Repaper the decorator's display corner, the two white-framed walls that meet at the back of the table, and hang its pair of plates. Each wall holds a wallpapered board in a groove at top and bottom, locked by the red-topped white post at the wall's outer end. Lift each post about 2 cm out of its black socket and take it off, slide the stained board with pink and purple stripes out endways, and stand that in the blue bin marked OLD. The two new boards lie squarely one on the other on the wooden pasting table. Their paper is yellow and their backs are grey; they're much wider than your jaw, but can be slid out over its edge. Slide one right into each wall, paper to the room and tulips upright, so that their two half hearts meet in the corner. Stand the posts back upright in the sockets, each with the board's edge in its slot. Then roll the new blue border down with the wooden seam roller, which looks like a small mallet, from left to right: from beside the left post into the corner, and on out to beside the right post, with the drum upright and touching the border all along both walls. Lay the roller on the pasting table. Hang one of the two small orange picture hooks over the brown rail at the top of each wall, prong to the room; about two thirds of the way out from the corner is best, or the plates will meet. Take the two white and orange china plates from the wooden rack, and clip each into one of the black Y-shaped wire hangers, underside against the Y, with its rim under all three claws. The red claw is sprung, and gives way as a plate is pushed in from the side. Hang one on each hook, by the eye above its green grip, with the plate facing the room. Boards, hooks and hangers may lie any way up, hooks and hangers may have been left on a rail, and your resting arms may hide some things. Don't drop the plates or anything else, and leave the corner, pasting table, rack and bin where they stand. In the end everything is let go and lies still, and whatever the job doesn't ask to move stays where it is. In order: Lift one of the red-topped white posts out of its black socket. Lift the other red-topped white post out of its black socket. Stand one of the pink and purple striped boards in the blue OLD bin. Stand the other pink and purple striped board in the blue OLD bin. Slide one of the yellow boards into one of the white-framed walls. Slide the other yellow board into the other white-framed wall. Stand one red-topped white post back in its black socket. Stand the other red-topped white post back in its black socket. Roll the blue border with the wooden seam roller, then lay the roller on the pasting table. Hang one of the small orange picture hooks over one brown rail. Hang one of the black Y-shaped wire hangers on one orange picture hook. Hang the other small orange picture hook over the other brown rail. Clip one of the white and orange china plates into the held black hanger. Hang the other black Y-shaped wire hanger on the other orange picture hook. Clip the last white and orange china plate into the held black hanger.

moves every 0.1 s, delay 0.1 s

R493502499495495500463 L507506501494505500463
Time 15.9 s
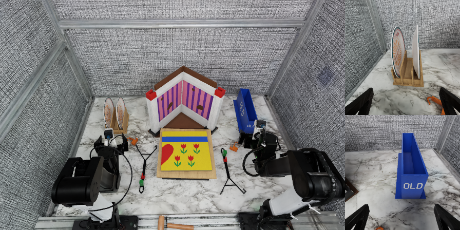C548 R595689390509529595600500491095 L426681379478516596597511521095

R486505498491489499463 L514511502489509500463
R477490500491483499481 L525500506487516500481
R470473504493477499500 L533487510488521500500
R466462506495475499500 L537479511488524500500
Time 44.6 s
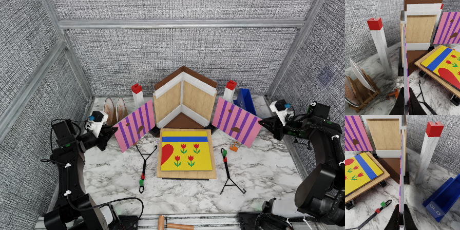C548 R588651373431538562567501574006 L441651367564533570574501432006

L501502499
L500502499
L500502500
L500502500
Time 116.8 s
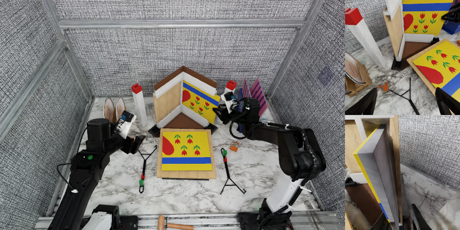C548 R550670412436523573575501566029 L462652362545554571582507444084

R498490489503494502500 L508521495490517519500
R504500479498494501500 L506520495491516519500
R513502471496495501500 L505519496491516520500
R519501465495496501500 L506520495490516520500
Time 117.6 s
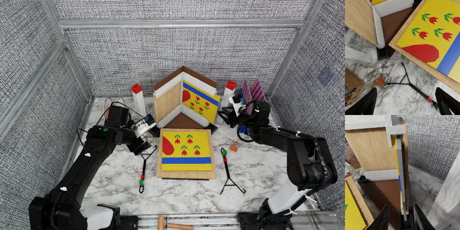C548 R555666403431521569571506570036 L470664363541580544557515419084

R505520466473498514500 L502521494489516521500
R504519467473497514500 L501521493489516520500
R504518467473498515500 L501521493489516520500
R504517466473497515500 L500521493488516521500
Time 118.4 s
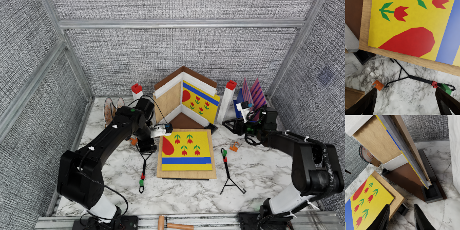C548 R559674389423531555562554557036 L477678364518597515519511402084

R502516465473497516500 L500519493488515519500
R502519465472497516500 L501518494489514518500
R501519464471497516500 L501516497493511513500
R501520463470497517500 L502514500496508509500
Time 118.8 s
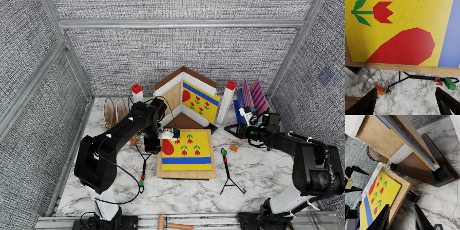C548 R561676383418532547554573543036 L481684365505600505503505400084

R501518464471497517500 L498516497497504506500
R501515466473497517500 L497519496497502504500
R501512466474497517500 L498518493496500504500
R501510467474497517500 L499517489495499505500
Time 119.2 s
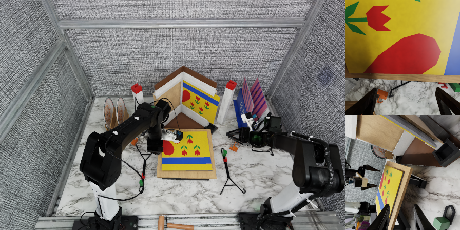C548 R562680377414532539543587525036 L482687365502600505498505400084

R502508468475497517500 L501512489494499505500
R502506470476498517500 L502510489494498505500
R502506474479499515500 L500509491494498505500
R502507477481499513500 L499507492495498504500
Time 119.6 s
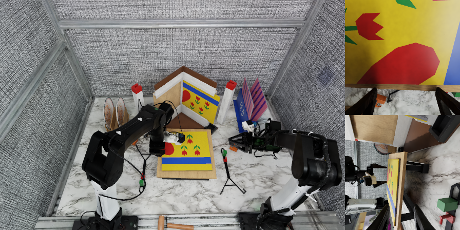C548 R564684371410529531532595504036 L485690364501600503498504400084

R501503482486499511500 L497504493496498504500
R498501488491500508500 L496503494496499504500
R495500491495500506500 L496503495496499504500
R493501494496500505500 L496503495496499503500
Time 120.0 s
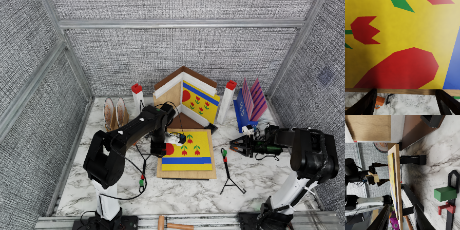C548 R565686369408528528527596494036 L485691364501600503498503400084

R494502494496500505500 L496503494496499503500
R492500494497500505500 L496503494497499503500
R490498494499499504500 L496502494497499503500
R491498492498499504500 L496502495497500503500
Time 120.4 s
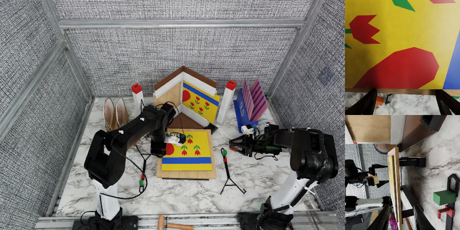C548 R565687370408528529528596495036 L485691364500600502499502400084

R493496492498499504500 L497502496
R496495492498500504500 L497502497
R496495491498499504500 L498501498
R496495490498499504500 L498501499
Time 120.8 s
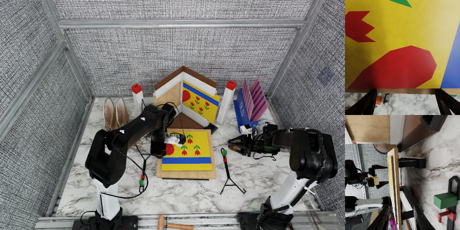C548 R564688370408528528527596495036 L485691363498600500499500400084

R496495489498499504500
R496496490498499504500
R497496493499499503500
R498497496
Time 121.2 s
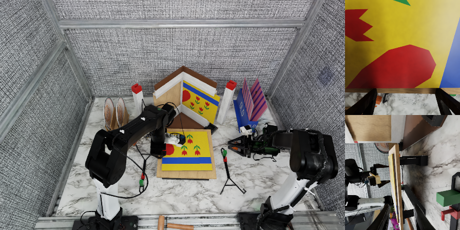C548 R563687369407526528525597493036 L484691363498600499499499400084

R499499498
hold
hold
hold
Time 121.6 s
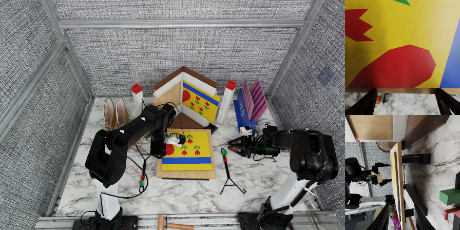C548 R563686368407524527524597494036 L484691363498600499499499400084

L501502500
L503504500501500499500
L506504502
L509503504502501499500
L511504503502504499500
L513504503501506499500
L516505504500507499500
L518505505499508499500
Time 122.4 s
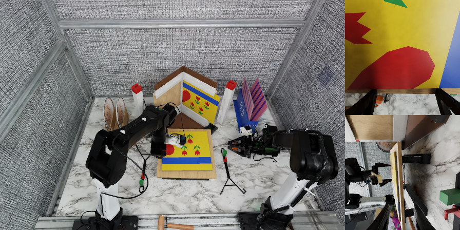C548 R563686368407524527524597494036 L485691363496600500496500400084

L521504506499508498500
L523504507500509497500
L523504507499509496500
L524504506499509496500
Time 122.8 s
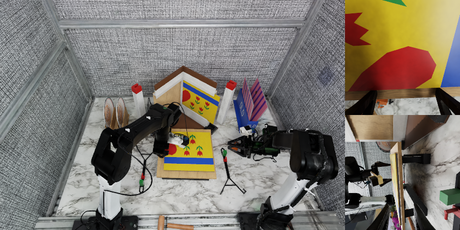C548 R563686368407524527524597494036 L488691364493600500489499401084

L525504506499509496500
L526504505499509495500
L526504505499509495500
L526504504499509495500
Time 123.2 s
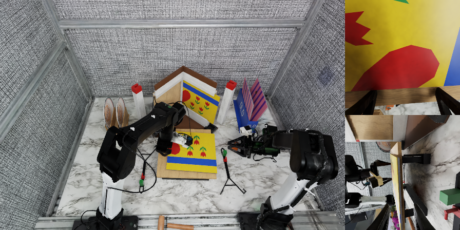C548 R563686368407524527524597494036 L492691366493600501482499402084

L527504504499508495500
L527504504499508495500
L524504503499506495500
L521504503499504494500
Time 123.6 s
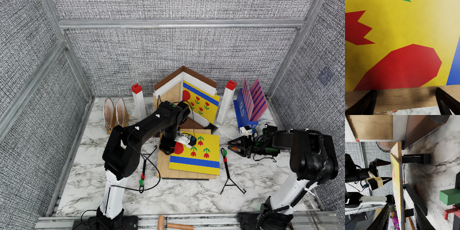C548 R563686368407524527524597494036 L496691367493600501476499403084

L518504502499502494500
L516504502499501494500
L516504501499501494500
L515504501499501495500
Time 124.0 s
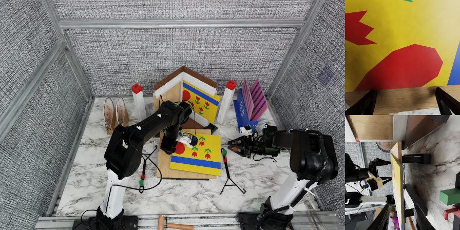C548 R563686368407524527524597494036 L497691367493600501474499403084

L511496497497500496500
L506488493496499497500
L505480496498498496500
L505473499500497494500
L506476501501497494500
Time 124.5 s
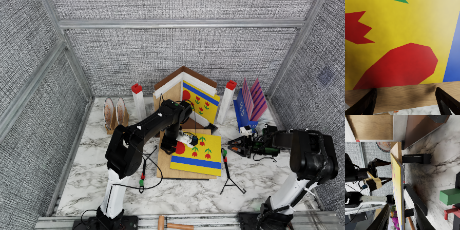C548 R563686368407524527524597494036 L497690367492600499474497403084

L506481500501498494500
L506486499501498495500
L506487499501498495500
L506487500501498495500
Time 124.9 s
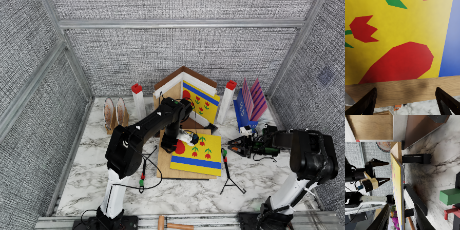C548 R563686368407524527524597494036 L498687367493600499474497403084

L506487500502498495500
L506488501502498495500
L504490501502499496500
L503491501502499497500
